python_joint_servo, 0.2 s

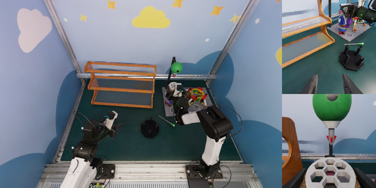R joints 22 109 46 72 21 -2, 483 -174 213, 99 1 13, 1 -100 0, 78. L joints -10 28 22 -16 27 10, 222 187 199, 73 -59 -34, -63 -78 0, 44. Camera -138 74 882, 64 -2 -77, 0 -100 2
right.servo_j([0.382, 1.903, 0.801, 1.262, 0.362, -0.040])
right.gripper.move(0.078)
left.servo_j([-0.180, 0.483, 0.379, -0.287, 0.465, 0.182])
left.gripper.move(0.044)

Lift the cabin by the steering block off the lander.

right.servo_j([0.373, 1.910, 0.818, 1.270, 0.353, -0.031])
right.gripper.move(0.062)
